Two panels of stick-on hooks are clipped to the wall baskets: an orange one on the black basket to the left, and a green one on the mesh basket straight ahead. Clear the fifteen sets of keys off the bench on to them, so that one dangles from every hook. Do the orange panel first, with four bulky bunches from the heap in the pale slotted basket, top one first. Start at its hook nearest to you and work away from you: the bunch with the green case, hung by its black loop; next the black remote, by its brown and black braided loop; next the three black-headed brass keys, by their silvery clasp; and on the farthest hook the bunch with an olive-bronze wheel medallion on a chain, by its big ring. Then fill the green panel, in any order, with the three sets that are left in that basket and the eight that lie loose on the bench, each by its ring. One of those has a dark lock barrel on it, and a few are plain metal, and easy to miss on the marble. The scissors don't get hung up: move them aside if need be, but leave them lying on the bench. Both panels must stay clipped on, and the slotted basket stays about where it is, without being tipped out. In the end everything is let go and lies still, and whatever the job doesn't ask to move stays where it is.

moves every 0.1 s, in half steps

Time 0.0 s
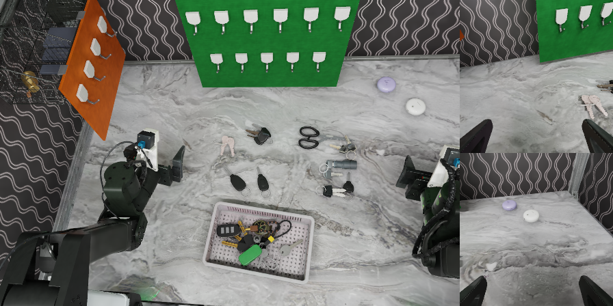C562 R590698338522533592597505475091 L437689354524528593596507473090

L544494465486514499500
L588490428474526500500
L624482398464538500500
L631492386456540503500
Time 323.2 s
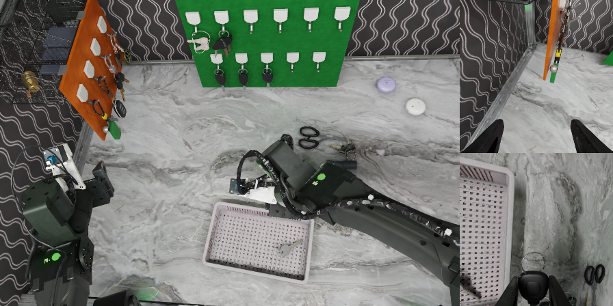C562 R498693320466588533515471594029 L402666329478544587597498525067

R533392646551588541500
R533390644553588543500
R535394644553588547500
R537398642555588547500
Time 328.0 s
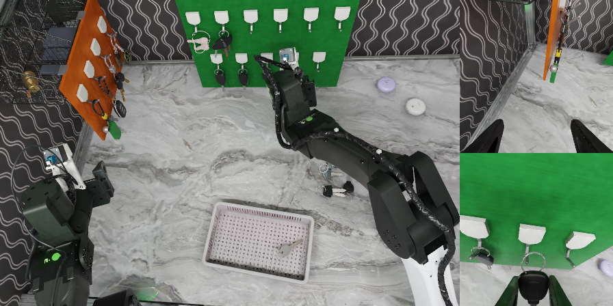C562 R518681392514537592598483492029 L402666329478544587597498525067

R499512508
R498506506
R498502506
R498500506
R498500506
R498502506
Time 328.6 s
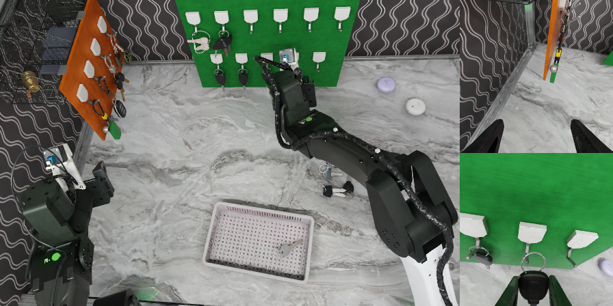C562 R518681392514537592598483492029 L402666329478544587597498525068

R498502504
R498504504
R498504504
R498504504
R498504504
R498504504
R498504504
R500502504
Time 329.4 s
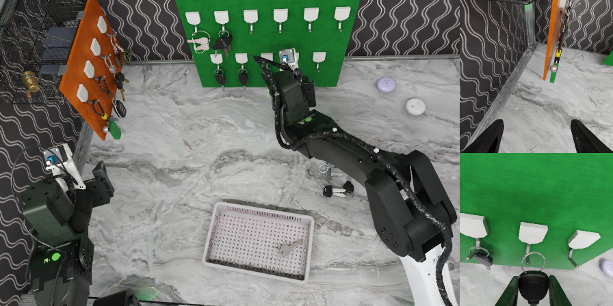C562 R518682393514536592598483492029 L402666329478544587597498525068

hold
hold
R500496502
hold
hold
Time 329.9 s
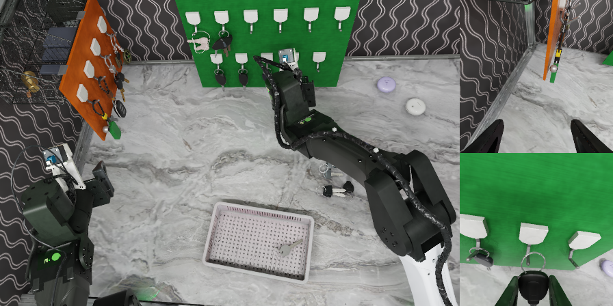C562 R517682393514536592598483492029 L402666329478544587597498525068

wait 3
R500506502
R498512504
R498518506
R498516504
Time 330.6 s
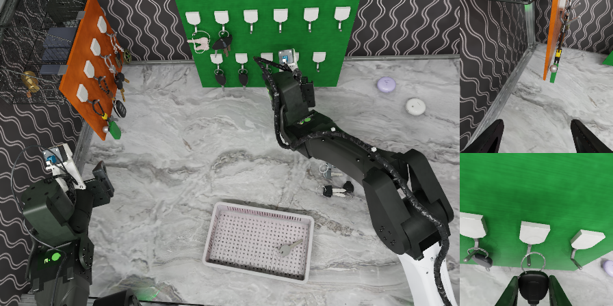C562 R517684394514536592598483491029 L402666329478544587597498525068

R498514504
R498512504
R496512506
R498512506
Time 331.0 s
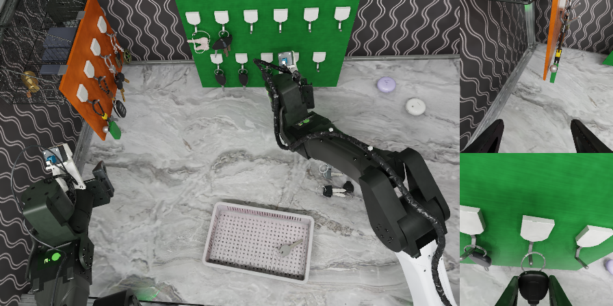C562 R517686394515536592598483491029 L402666329478544587597498525068

R498514506
R498514506
R496512506
R499514508
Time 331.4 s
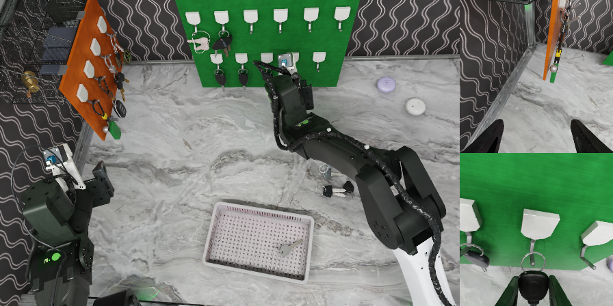C562 R517688395515536592598483491029 L402666329478544587597498525068

R499514508
R498510506
R498506504
R496502502
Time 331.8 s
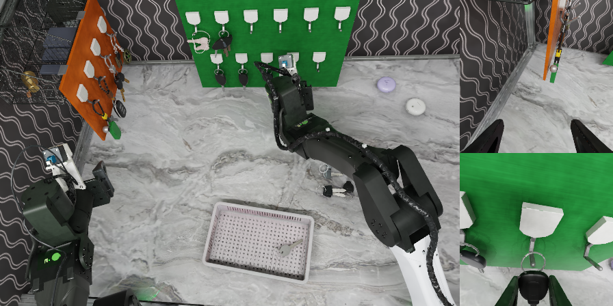C562 R518690396515536592598483490029 L402666329478544587597498525068

R496498502
R496500500
R496502500
R496502500
R496502500
R496502500
R496504498
R496504498
R498506498
R496506498
R498506498
R498504498
R496504498
R496504498
R496506498
R498506498
R496506498
R496506498
R498506498
R496504498
R498504498
R498504498
R496504498
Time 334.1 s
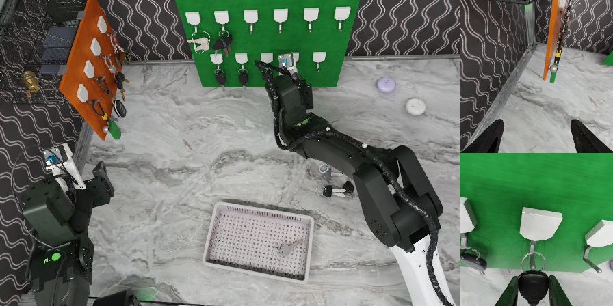C562 R518689396515536592598484490029 L402666329478544587597498525068

R496504498498498498514
R496504498498498500514
R496504498498498498509
R498506498
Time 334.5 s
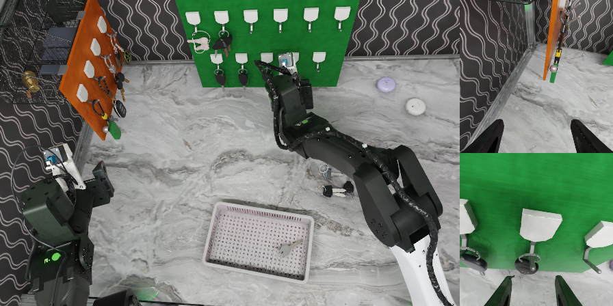C562 R518689397515535592598484490042 L402666329478544587597498525068

R498506498
R498506498
R498506498
R498506498
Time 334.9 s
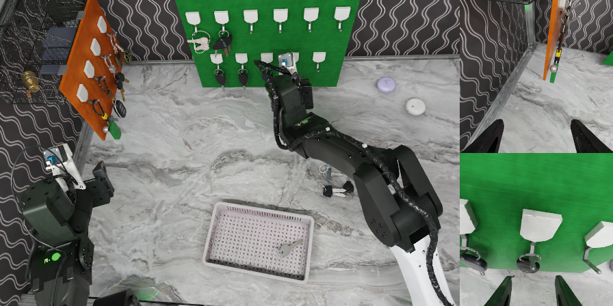C562 R518689397515535592598483490042 L402666329478544587597498525068

R498506498
R498506498
R498506498
R498506498
R498506498
R498506498
R500504498
R500504498
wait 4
R496484474
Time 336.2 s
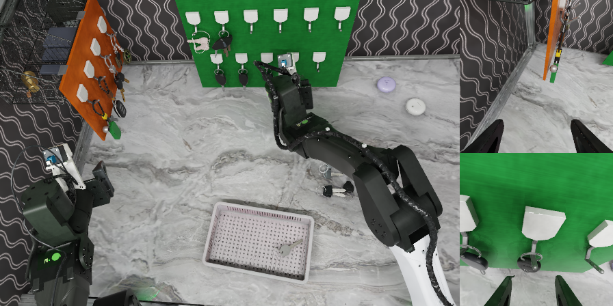C562 R517690396515536592598483491042 L402666329478544587597498525068

R495468448
R498454428498498498500
R495422416500496498500
R497402418498488492500
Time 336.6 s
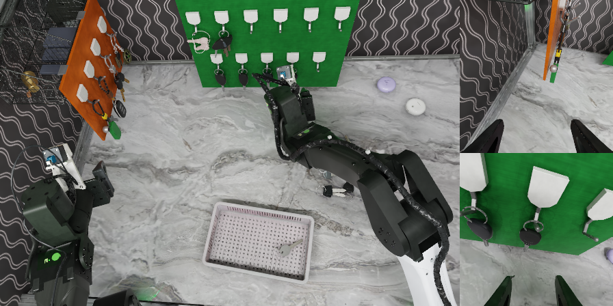C562 R517691387513542590598478496042 L402666329478544587597498525068

R507408421493480482500
R521440421480468469500
R527472416467458458500
R529494414459450452500
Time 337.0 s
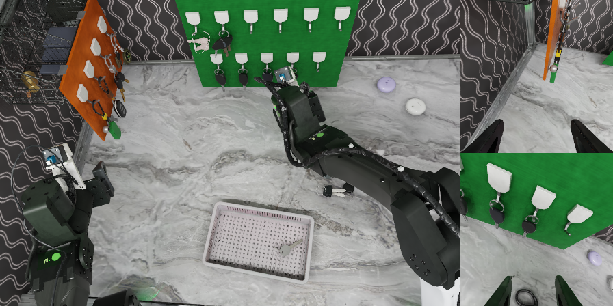C562 R519682376506549587593466513042 L402666329478544587597498525068

R528500410457444453500
R534506408457440455500
R534510404455436457500
R532516398455432461500
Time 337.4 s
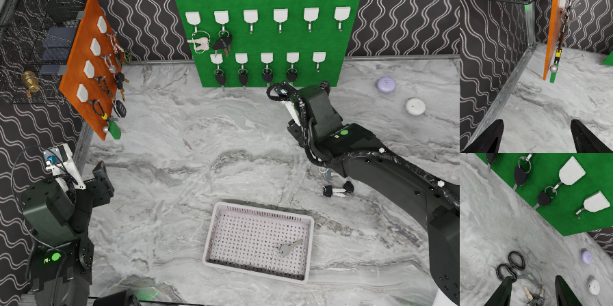C562 R524683365495566575576454545042 L402666329478544587597498525068

R529520394456428465500
R531528388456424471500
R531532384456420475500
R531536380457418483500
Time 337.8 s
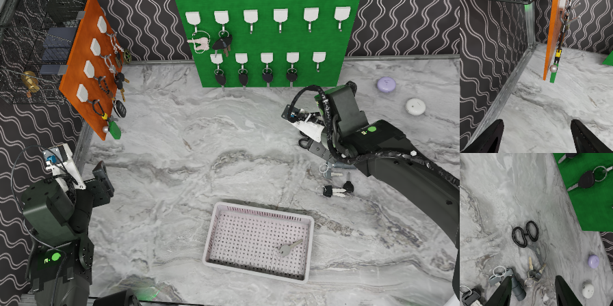C562 R529687353484581556549457576042 L402666329478544587597498525068

R530540376459416489500
R525542380462422494500
R519544387464428498500
R506546411468446500500
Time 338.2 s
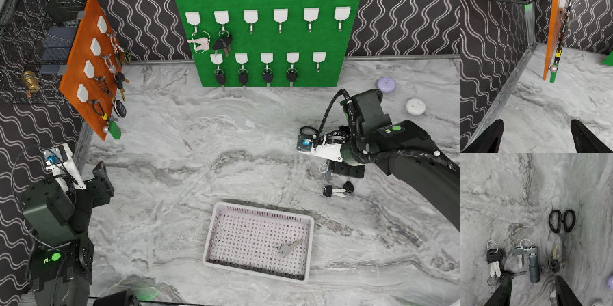C562 R535693340473590533518471594042 L402666329478544587597498525068

R502548430472464502500
R499554446474478500500
R501568452470488498500
R503574456470494496500
